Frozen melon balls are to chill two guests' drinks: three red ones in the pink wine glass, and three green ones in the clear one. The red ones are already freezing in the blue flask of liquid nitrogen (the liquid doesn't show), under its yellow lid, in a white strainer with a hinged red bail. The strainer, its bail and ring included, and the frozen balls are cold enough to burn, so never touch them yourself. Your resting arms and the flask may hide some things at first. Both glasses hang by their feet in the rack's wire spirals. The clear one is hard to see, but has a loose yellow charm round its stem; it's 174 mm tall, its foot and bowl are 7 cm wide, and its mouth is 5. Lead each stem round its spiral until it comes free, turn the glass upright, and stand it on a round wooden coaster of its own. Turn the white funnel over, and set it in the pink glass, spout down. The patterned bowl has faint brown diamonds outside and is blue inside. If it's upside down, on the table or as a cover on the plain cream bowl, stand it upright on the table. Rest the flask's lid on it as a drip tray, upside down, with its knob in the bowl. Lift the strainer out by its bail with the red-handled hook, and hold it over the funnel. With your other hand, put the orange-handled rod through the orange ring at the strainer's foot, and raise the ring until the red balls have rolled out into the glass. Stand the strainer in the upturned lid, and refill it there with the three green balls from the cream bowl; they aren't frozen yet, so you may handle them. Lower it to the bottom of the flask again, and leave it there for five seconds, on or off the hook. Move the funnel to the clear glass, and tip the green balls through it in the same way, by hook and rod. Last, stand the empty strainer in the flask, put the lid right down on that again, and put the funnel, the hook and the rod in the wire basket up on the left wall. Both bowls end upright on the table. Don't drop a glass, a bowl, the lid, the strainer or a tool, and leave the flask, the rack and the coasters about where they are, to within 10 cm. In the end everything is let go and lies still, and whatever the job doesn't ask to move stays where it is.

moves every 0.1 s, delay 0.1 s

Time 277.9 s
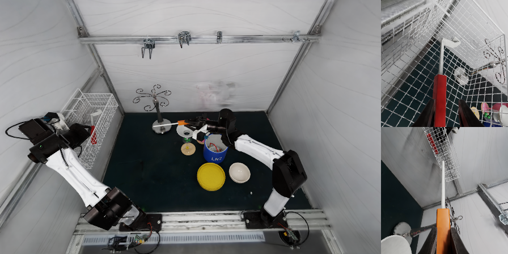C550 R497639375401499515507407536018 L393630359494553585578449537029

R499503500
R500502501
hold
hold
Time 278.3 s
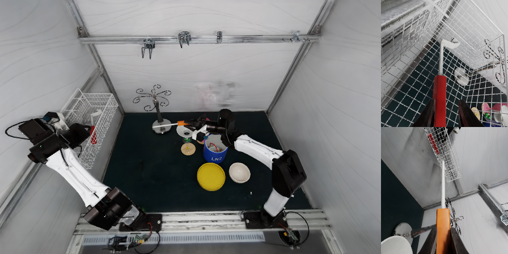C550 R497639375401499514506407536018 L393630359494553585578449537029

hold
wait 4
L499491499501499496500
L497482499502498494500
L497468500503498494500
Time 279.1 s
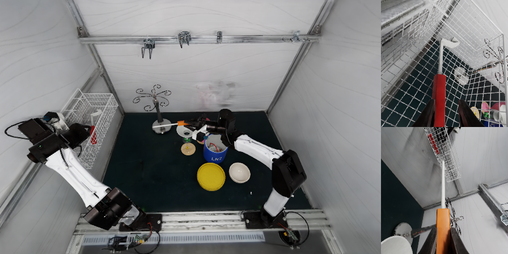C550 R497639375401499514506407536018 L394629359494553585578449537029

L499462501504499493500
L519463508503510502500
L539468514503521511500
L558480516502531519500
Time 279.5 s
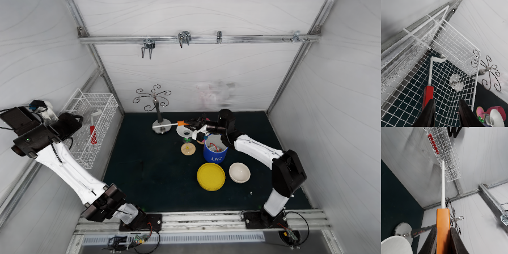C550 R497639375401499514506407536018 L396612361494546588583453530029

L568488515502536524500
L564498513503536527500
L560501512505536529500
L556504508508536530500
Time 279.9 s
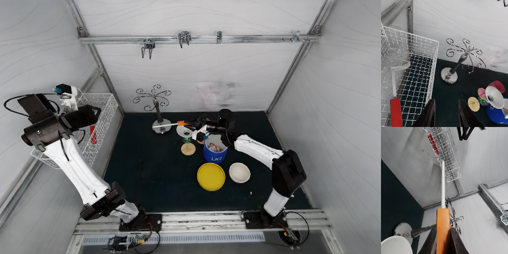C550 R497639375401499514506407536018 L417608366516545588597477495029

L553506506510536531500
L550512503511536530500
L547513504512537530500
L545519502513539529500
